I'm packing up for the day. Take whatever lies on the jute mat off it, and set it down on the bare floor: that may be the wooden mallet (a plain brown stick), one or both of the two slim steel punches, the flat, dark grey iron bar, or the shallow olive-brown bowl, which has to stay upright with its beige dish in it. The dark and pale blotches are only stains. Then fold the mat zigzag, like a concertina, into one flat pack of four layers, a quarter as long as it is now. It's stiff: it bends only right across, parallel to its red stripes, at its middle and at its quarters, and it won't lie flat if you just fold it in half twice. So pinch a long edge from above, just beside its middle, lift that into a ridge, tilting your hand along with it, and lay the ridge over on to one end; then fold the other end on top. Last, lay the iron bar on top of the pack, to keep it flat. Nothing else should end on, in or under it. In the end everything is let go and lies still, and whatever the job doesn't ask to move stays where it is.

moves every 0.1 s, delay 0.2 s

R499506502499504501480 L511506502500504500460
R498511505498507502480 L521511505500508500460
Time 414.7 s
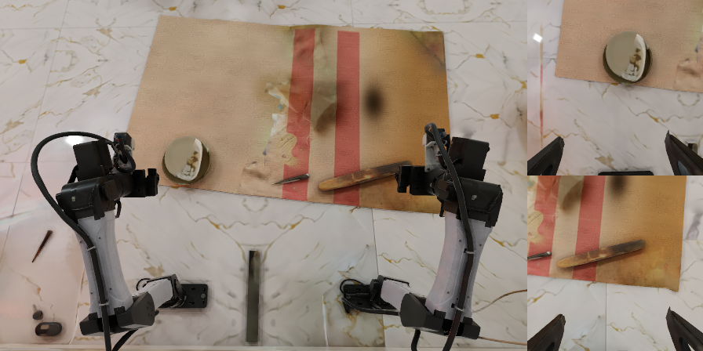C570 R589703325501587549600499499092 L417706327503589545600498498092

R497518507497511503491 L532517506499511501473
R496520509496514503500 L536517505499512501491
R496522509495516503500 L536517504500512501500
R497523509495517504500 L535517504500512502500
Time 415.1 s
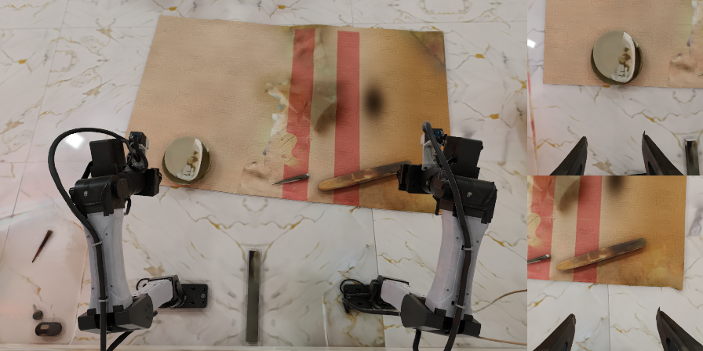C570 R588707326503588547600501492073 L426711329509590543599497485045

R498523509495518504500 L535518504500512502500
R498523509496518504500 L535518505500512502500
R499516507497514502500 L523513503499508502500
R499516506497514502500 L523515503498508502500
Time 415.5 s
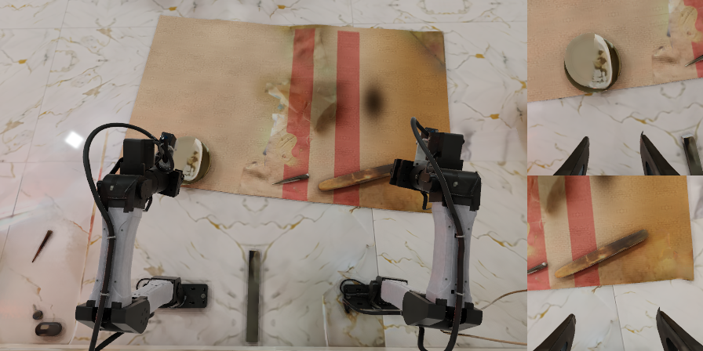C570 R587714330506591542597504477073 L439717332515589542595498469045

R498518507497515502500 L527519506499509502500
R497523509496516503500 L535523507498512502500
R498518506497513502500 L523518504497508502500
R498517506497513502500 L523518504498509502500
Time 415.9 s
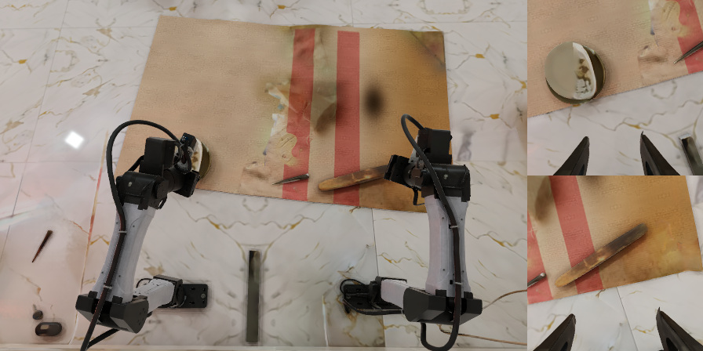C570 R586719332509592537593505464073 L449722333519590540591499458045

R497517507497514502500 L528518506499511502500
R496522509496516503500 L536523506499514502500
R497518506497512502500 L525519503498510502500
R498517506497513502500 L525519503498511503500
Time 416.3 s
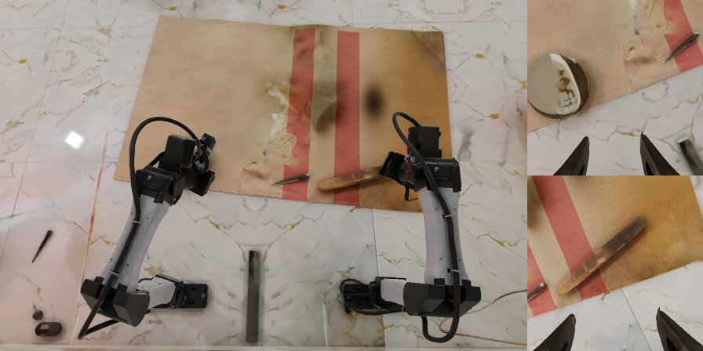C570 R586725334511594533588506453073 L459727336523590537586499449045

R497517507497514502500 L529518505499512502500
R496522510496516502500 L537522507499515502500
R497517507497512502500 L526516504499511502500
R498517506497513502500 L527514504499512502500
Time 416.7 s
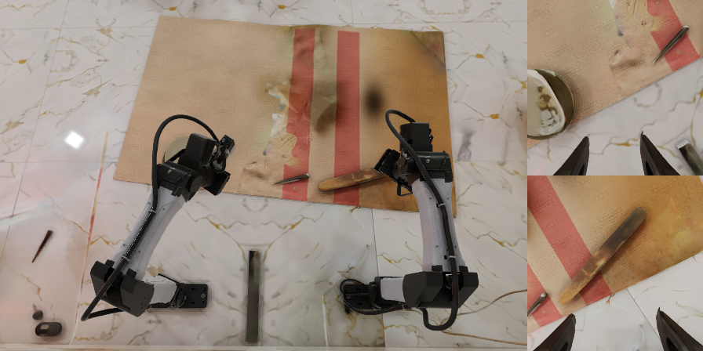C570 R585730336512595527581506442073 L468733337525591533580500440045

R497518507497514502500 L533513506500514501500
R496523509496516502500 L541515509501517500500
R496518506497512501500 L531508508501513499500
R497517506498512501500 L531505508502513498500
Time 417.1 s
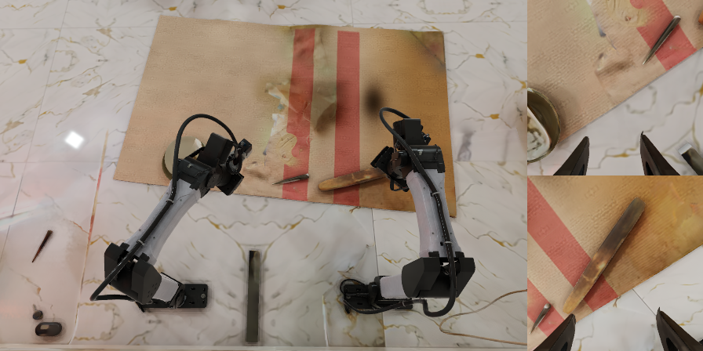C570 R584736339513597522572506431073 L477741338526593527572500430045

R497517507498513501500 L537505510502514498500
R496523508496515502500 L545510510501517498500
R497518506496512501500 L534509506501513499500
R497517507497512501500 L533508507501513498500
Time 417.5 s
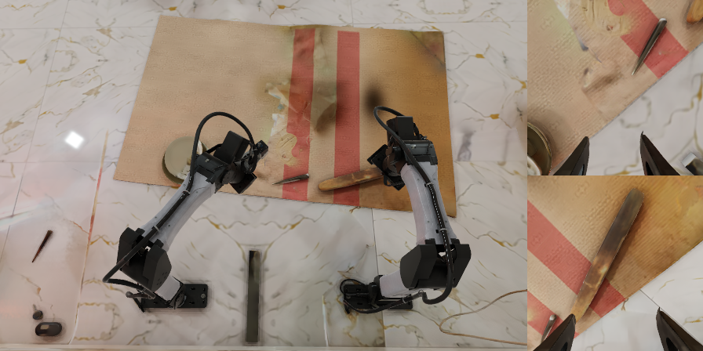C570 R583741341513598517563505423073 L487745341528593523563500422045

R496516509498514501500 L537507509502515498500
R495518512498515502500 L545511511501517498500
R496512510499512501500 L534509506500514499500
R495510512500512502500 L533509505500514498500
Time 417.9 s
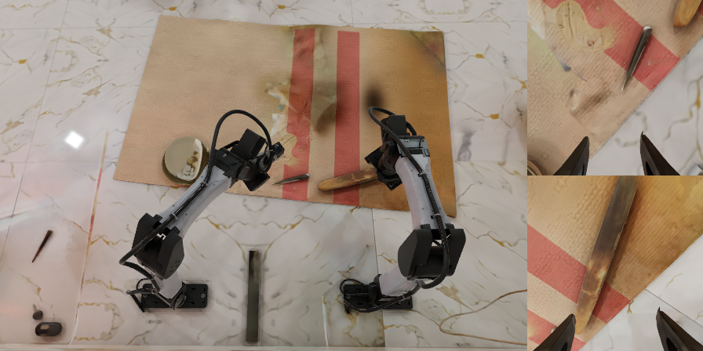C570 R582748342513599509553501415073 L496751343530593519553500415045

R494510515501513502500 L537508507501515498500
R493513516500514503500 L542511507500516498500
R493510513500511502500 L533511502499514499500
R493507513501510502500 L528509502500512499500
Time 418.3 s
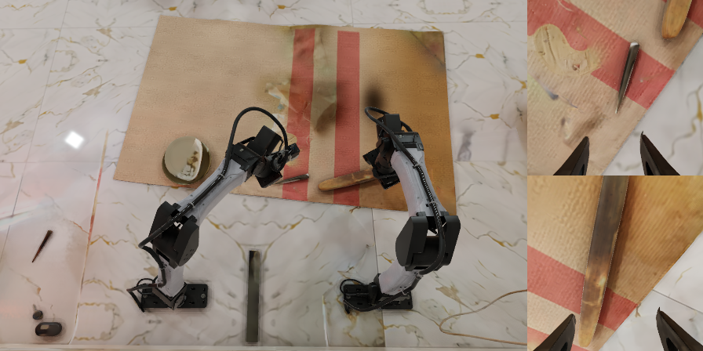C570 R582754343512599504542498409073 L506755346532593515542500409045

R493505513502509502500 L526504503501511498500
R493505513501509502500 L526504503501511498500
R493505512501507502500 L523506501499510498500
R494503511501506502500 L520505501499509498500
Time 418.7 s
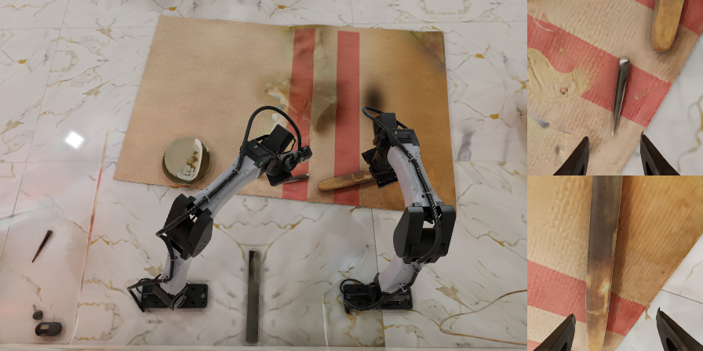C570 R581757345511599501533497406073 L513759347533594512533500406045

R494502509502505502500 L518503501500507498500
R494501509502504502500 L517502500500507498500
R494501509501504502500 L516502499500507498500
R495503509501504501500 L516503499499507498500
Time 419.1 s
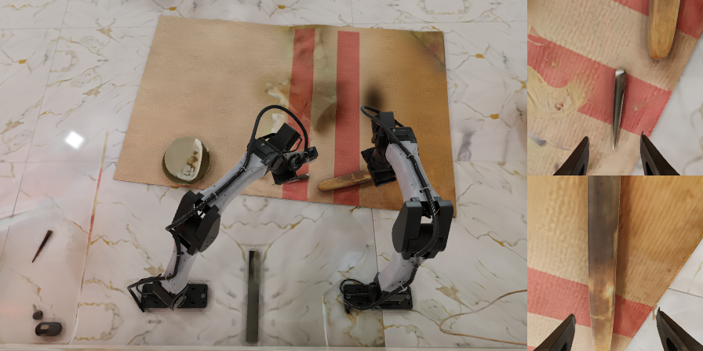C570 R581759346510599500528497404073 L517761348533594510529500404045

R495503509501504501500 L515503499499506499500
R495501508501503501500 L514501499500505498500
R495499508 L511500498500504498500
R495498507 L509499498500504498500
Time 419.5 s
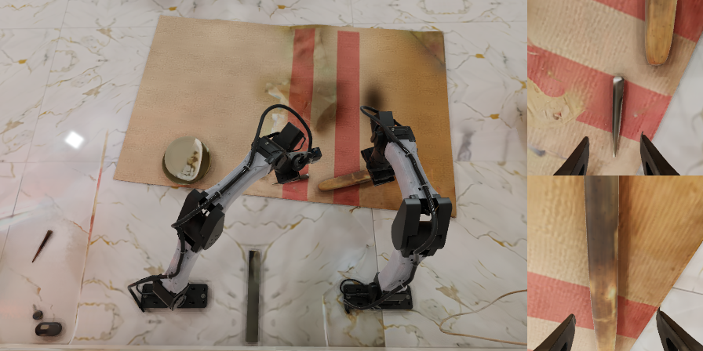C570 R581761347510600498524496403073 L519762348533594508525499403045

R496497507 L509499499500504498500
R496497507 L509499499500503498500
R496498505 L509499498500503498500
R497500502 L506500497499503499500
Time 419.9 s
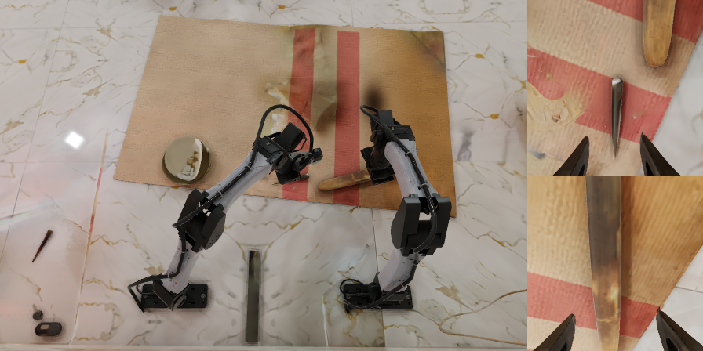C570 R580760348509600500524497403073 L520762348534594508524500403045

L504500498
hold
hold
hold
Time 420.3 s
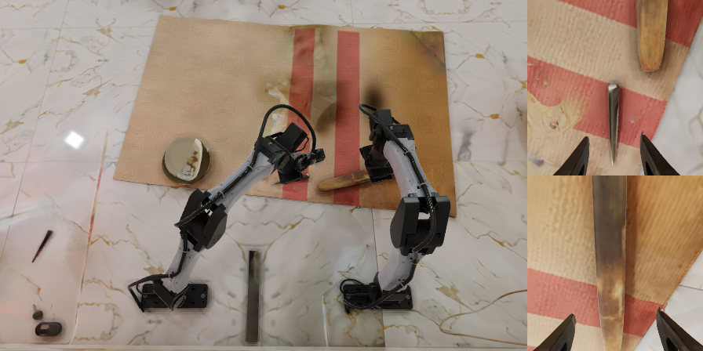C570 R579760348509600500523498403073 L521762347535593507522499402045

hold
R498512500 L500513501500499500500
R497523501 L500524502
R497524498 L498526499
R497528490496500500500 L493532495497498503500
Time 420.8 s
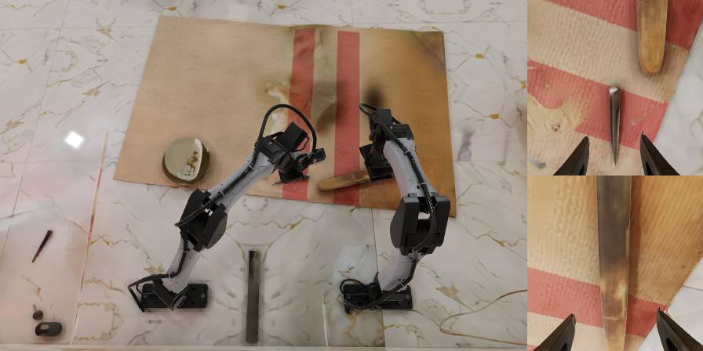C570 R579761351509600504524502403073 L523762349537592509522501402045

R498527491497500500500 L494531496497498502500
R498526491497500500500 L494529496497498502500
R498522490496500500500 L493525495497498503500
R499519490496500500500 L493522495497498502500
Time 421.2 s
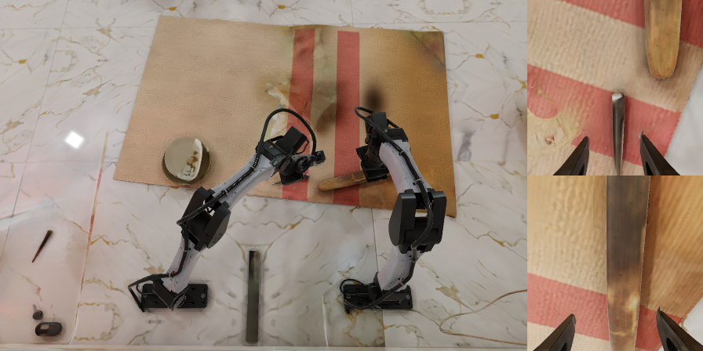C570 R578768351509600504524502403073 L523769349537592509522501402045

R499517491496500500500 L494520496498498502500
R500517491497500500500 L494519496498498502500
R500518491497500500500 L494520495497498502500
R500518490497500500500 L493520495497497503500
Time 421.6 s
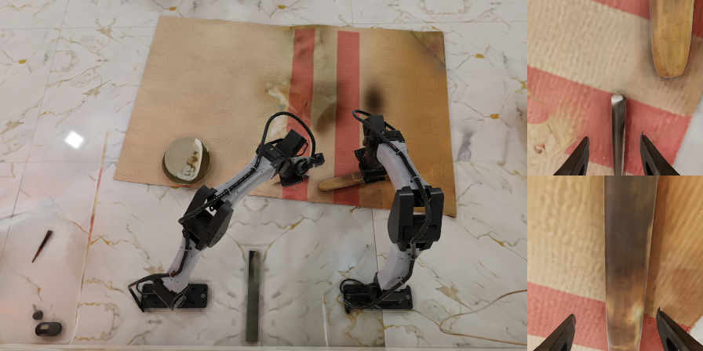C570 R578771352509600503524501403073 L523773349537592509522501402045

R500518490496500500500 L493520495497498502500
R500516489496500500500 L493518495497498502500
R500512490497500500500 L493515495497498502500
R500509490497500499500 L494512495498498502500
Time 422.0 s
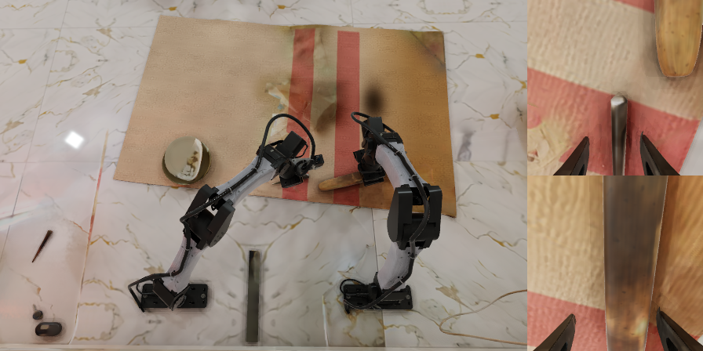C570 R578774352508600503524501403073 L523776349537593508522500402045

R500508490497500499500 L494511496498498502500
R501508490497500499500 L494511495498498502500
R502508490497500499500 L494510495498498502500
R502506493 L495507497498498502500
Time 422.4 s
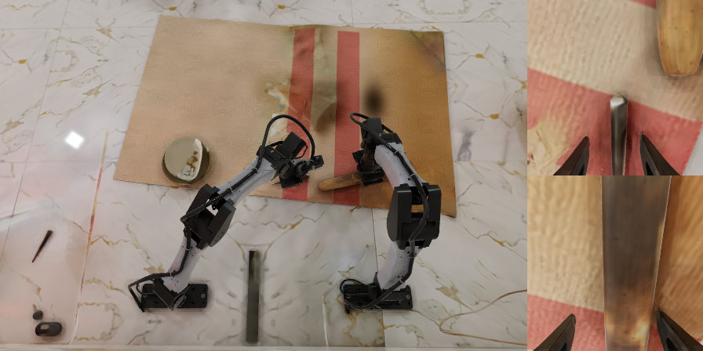C570 R577775351508600502524500403073 L522777349537593508522500402045

R501503497 L496505497498498502500
R501501499 L496505497
L496505497
L496505497
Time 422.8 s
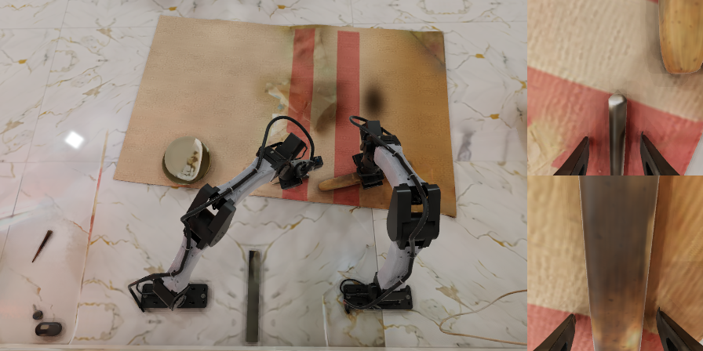C570 R577776349509600500524498403073 L522778349537593508523500403045

L496505497
L496505498
L496504498
L497504498
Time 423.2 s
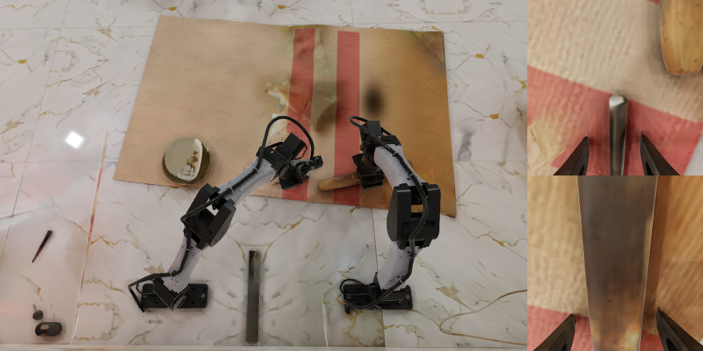C570 R577777349509600500524498403073 L522778349537593508523499403045

L497504498
L497504498
L497504498
L497504499
L497504499
L497504499
L497504498
L497504498
L497504498499500501460
L498504499499500501460
L499504497498500500480
L500504497499500500487
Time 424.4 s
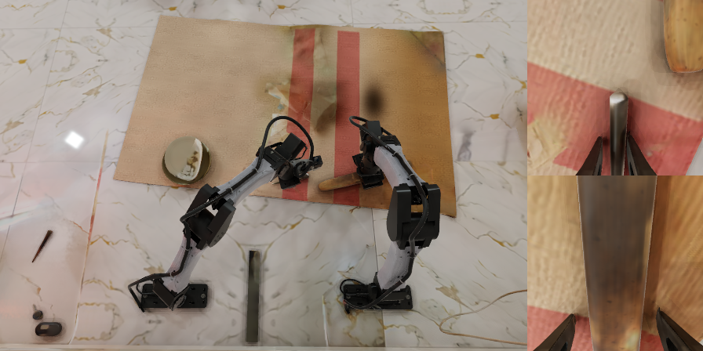C570 R578777349509600500524498403073 L522778349535593509524501403014

L500504497499501500487
L500504497499501500487
L500491497
L499479497
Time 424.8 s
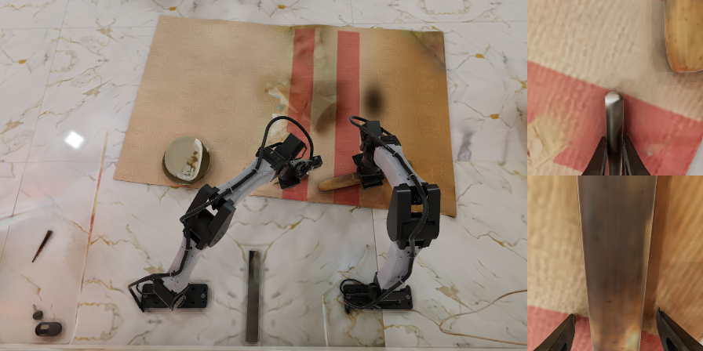C570 R578777349509600500524498403073 L522778349536593509524501403014

L492464491499499499490
L489449491503497497490
L484449488505495495490
L483449489509494493490
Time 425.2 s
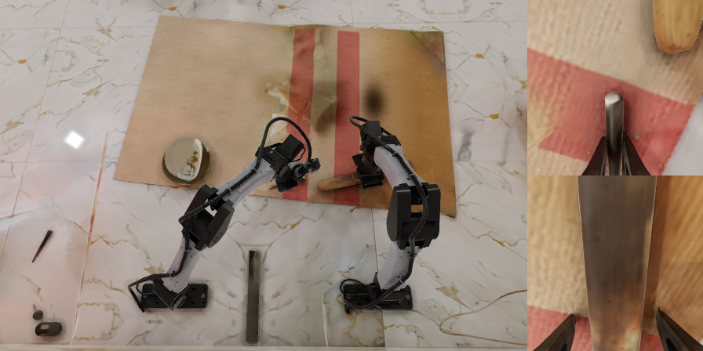C570 R578777349509600500524498403073 L516777342529596501526493404014

L483450491511493491490
L491453500511494491490
L491458501511494491490
L489460500512493491490
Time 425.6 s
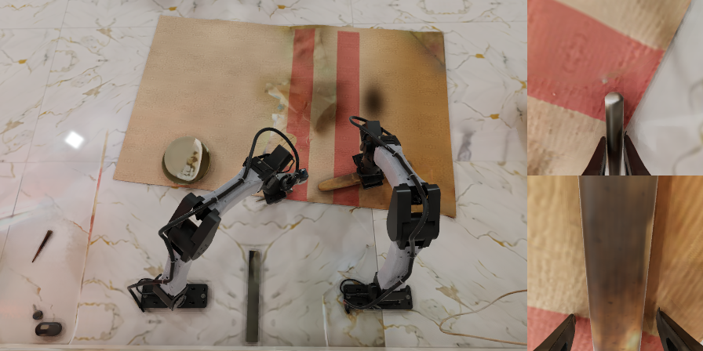C570 R578777349509600500524498403073 L506774332526597500532492406014

L482459493512493491490
L493457503513494490490
L493458504512494490490
L489462501512493491490
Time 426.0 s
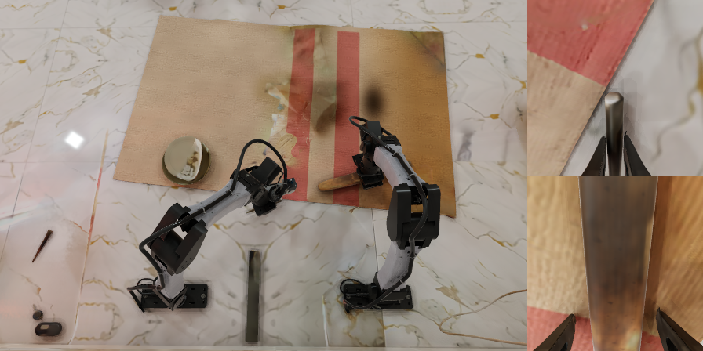C570 R578777349509600500524498403073 L497774323525597503537493408014

L482464495511492491490
L491463505512494491490
L491464506512493491490
L487468503512492491490
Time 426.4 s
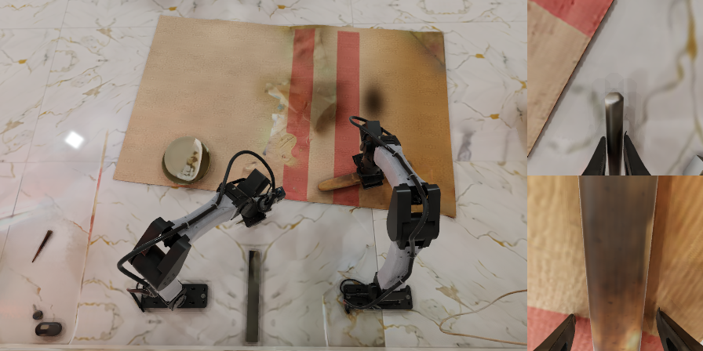C570 R578777349509600500524498403073 L489773316525597504543493410014

L480469496512491491490
L491468506512493491490
L493475508512494491490
L493484508511494492490
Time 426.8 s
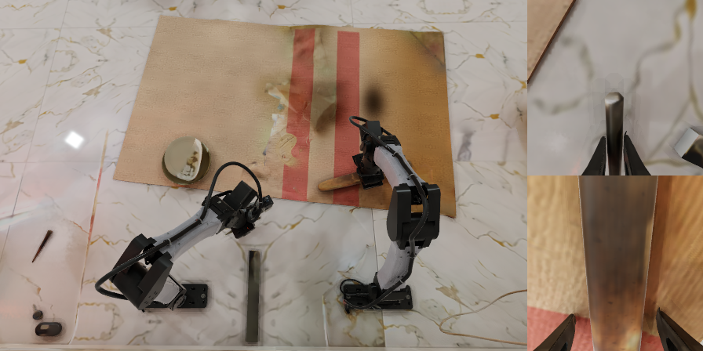C570 R578777349509600500524498403073 L480772308525597507549494413014

L493486507510494493490
L502487515511496492490
L510488522512497491490
L511489522511498492490
